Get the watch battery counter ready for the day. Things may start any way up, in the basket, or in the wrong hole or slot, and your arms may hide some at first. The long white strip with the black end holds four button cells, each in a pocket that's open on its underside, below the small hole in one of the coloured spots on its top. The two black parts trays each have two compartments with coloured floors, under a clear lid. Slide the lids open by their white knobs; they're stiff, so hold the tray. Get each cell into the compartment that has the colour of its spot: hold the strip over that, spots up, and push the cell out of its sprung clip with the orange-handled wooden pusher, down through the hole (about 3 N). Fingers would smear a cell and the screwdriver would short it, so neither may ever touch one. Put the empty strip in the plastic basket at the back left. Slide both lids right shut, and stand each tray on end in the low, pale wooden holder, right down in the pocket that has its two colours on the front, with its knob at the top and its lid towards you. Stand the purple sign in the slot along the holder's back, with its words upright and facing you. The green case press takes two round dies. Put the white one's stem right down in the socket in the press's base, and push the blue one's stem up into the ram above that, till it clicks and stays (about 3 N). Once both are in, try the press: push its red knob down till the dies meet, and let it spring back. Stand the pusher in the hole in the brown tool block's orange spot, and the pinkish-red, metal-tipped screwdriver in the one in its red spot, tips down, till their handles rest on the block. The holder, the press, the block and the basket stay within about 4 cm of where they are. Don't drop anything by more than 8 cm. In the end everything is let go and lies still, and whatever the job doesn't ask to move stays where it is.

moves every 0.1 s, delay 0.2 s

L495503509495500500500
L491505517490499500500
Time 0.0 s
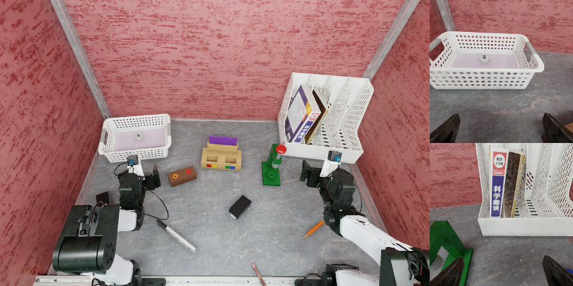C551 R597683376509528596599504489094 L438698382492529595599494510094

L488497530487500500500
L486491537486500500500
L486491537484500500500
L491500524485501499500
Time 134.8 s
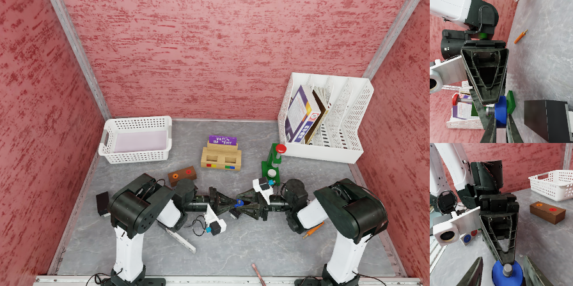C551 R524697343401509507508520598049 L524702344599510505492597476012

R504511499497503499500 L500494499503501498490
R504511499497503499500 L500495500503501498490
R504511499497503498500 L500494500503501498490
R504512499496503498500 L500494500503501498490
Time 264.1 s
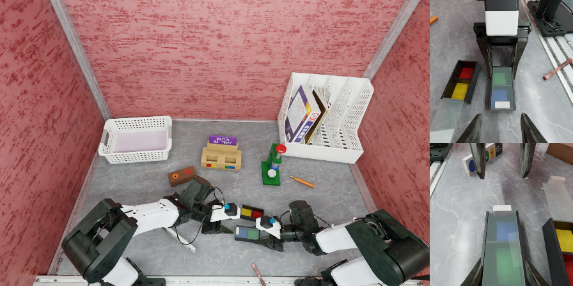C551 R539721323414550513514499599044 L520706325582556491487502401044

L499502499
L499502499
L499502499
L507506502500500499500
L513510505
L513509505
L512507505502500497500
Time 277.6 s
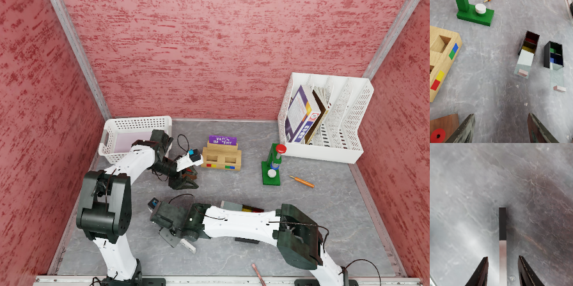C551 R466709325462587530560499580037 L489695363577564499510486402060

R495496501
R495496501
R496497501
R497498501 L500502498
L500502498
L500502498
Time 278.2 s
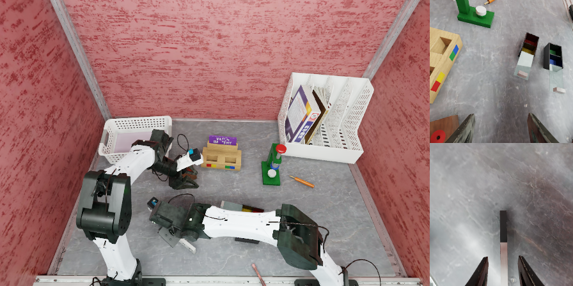C551 R465708326461587530560499580037 L489694364577563499511486402060

L500502498
R495508504 L500502498
R491514507 L500502498
R490518508 L500502498
R493518508 L500502498
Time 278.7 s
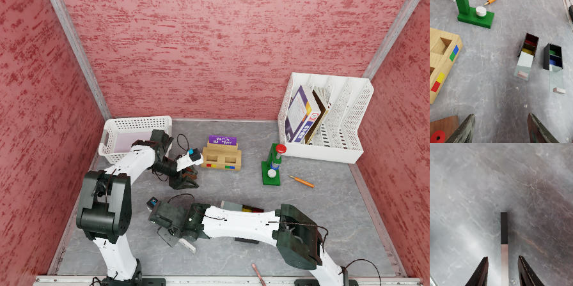C551 R464709326460586531560500580037 L489694364577563499511486402060

R495513507 L500502499
R495508506 L500502499
R496504506 L500502499
R497504506 L500502499
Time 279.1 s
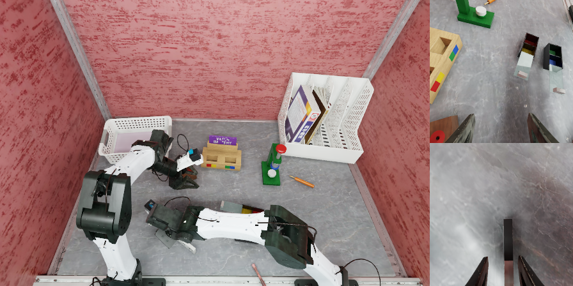C551 R462715327461587530560499580037 L489695363577563499511486402060

R498506506 L500502499
R499508507 L500502499
R499509507 L500501499
R500507507
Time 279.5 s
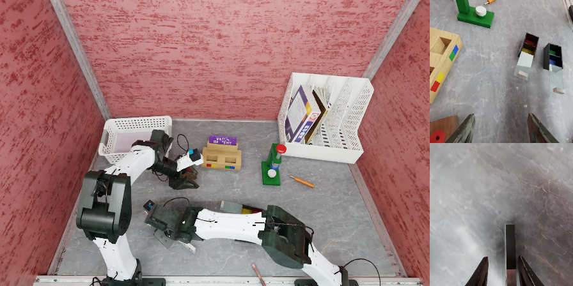C551 R460717327460586531560500580037 L489695363577563499511486402060

R501504506
R501501505
R501500505
R501501505
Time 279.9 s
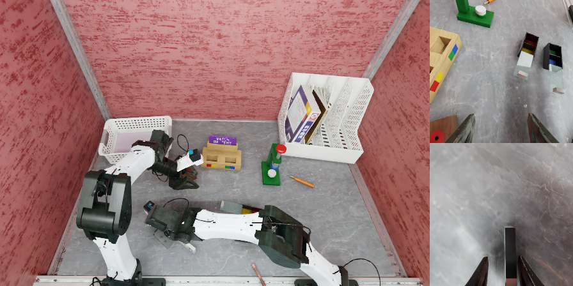C551 R460719328460587531560499580037 L489695363577563499511485402060

R502501505
R502501504
R502501504
R502501504
R502501504
R502501504
R502501504
R502501504
R501501502
hold
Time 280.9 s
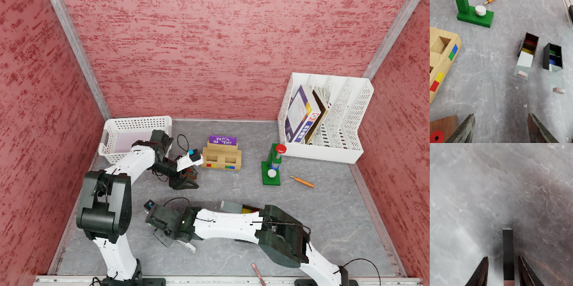C551 R460719329460586531561500579037 L489695363577563499511485402060

R500501498
R500501498
R500501498
R500501498
R500501498
R500501498
hold
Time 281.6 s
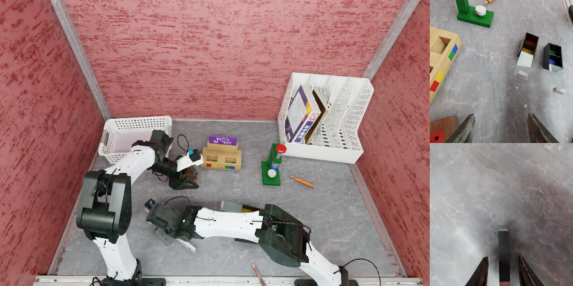C551 R460719329460586531561499579037 L489695363577563499511485402060

hold
hold
hold
R500501500500500500464
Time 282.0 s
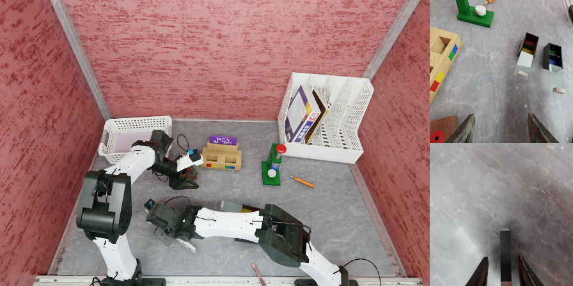C551 R460719329460586531560500580037 L489695363577563499511485402060

R500501500500500500464
R500501500500500500485
R501501500500500499492
R501501500500500499491
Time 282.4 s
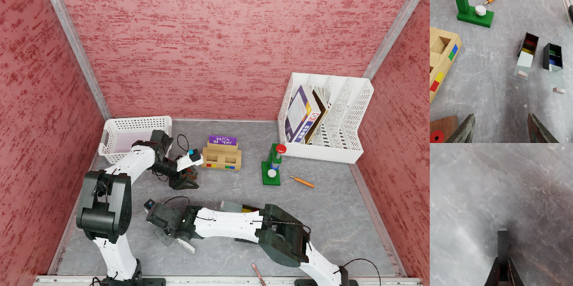C551 R460719329460586530560500580010 L489695363577563499511485402060

R501501500500500499491
hold
hold
hold
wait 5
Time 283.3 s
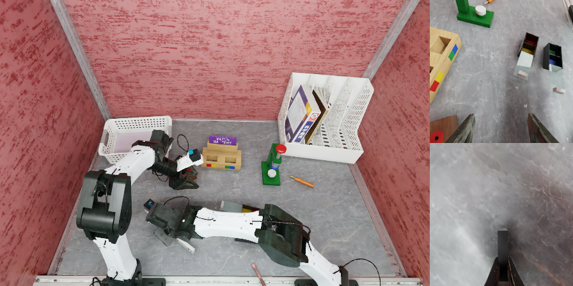C551 R460719329460586530560500580010 L489695363577563499511485402060

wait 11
R505486497501499499491
R508472495503499499491
R509467495503498499491
R509464482509495498491 L505499488498499499500
R505463469514492498491 L511499477496498497500
R500464467515491500491 L512497475496497496500
R500465467516491501491 L514494471498498495500
